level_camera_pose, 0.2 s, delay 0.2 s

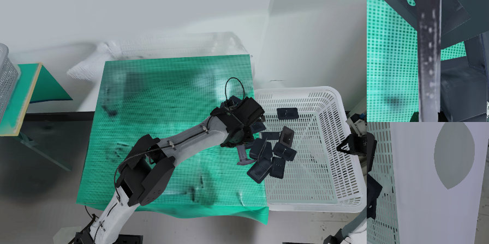R 505 952 344, -43 89 17, 90 44 -3, 17. L 112 824 348, 22 94 25, 97 -24 8, 18. Camera 850, -8 89 45, 100 9 0
R626738336457589517590544497017 L528706337522594525597476508018

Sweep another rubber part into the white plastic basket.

R626738336457589517590544497000 L547706338538590522592461500000
